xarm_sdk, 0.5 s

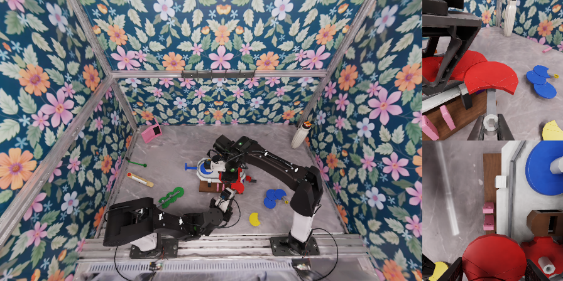R 262 -13 157, 4 17 -99, 99 -12 1, 59. L 172 -32 131, 74 -62 -25, -64 -77 3, 14. Camera -119 62 883, 64 -1 -77, -1 -100 0
right.set_servo_cartesian([261.5, -12.9, 157.3, 179.1, -9.9, 83.2])
right.set_gripper_position(532)
left.set_servo_cartesian([172.4, -31.6, 130.8, 174.1, -75.4, -34.0])
left.set_gripper_position(128)

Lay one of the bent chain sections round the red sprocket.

right.set_servo_cartesian([260.7, -10.4, 156.2, 179.3, -10.0, 83.5])
right.set_gripper_position(468)
left.set_servo_cartesian([172.4, -31.3, 129.8, 174.9, -75.2, -34.8])
left.set_gripper_position(120)
